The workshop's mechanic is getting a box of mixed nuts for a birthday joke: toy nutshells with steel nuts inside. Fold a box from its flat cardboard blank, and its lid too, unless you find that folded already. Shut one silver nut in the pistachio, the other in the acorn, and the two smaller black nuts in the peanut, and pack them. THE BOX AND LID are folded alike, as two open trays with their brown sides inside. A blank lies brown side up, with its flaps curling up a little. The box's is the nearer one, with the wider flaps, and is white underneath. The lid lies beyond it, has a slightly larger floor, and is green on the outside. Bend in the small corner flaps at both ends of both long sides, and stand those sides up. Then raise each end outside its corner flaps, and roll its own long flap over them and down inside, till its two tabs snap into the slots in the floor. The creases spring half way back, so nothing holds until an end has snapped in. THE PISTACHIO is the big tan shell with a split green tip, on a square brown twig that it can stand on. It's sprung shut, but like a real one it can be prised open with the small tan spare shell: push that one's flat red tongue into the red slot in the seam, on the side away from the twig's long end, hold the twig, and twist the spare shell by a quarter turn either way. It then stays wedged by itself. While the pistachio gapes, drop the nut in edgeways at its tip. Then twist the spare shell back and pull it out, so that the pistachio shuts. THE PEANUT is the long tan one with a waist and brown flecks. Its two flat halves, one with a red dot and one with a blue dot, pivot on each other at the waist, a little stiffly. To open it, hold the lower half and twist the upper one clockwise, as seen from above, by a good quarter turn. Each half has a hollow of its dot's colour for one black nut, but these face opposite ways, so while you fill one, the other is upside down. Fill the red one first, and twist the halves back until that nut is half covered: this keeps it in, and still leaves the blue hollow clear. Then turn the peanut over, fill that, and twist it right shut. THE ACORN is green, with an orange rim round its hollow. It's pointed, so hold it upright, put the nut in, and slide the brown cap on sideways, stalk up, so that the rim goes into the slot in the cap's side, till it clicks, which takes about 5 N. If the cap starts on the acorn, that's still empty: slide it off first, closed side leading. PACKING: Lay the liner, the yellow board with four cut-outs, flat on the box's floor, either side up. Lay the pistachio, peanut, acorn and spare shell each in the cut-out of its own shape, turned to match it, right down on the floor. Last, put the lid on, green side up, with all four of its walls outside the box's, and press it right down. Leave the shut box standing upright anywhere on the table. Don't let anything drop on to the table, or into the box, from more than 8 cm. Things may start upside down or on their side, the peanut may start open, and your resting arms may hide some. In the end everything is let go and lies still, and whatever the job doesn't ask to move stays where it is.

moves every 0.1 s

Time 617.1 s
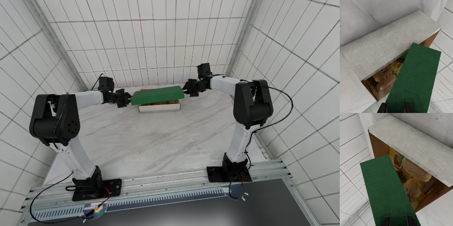C549 R516634413445566550511566425016 L441646402548561563487434574015

R487493537522496504500 L509488545527507501500
R488493533520496504500 L510487540525507501500
R489492529519497503500 L511484537524507501500
R490491526517497503500 L511482534523507501500
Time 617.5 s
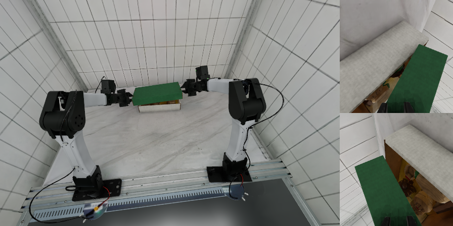C549 R515638420443560557511574433016 L440651411548554569488426566015

R491489522516497503500 L512480530522507501500
R492488519515497503500 L513479526520507501500
R492487517514497503500 L513479524519507501500
R492488515513497503500 L513479522519507501500
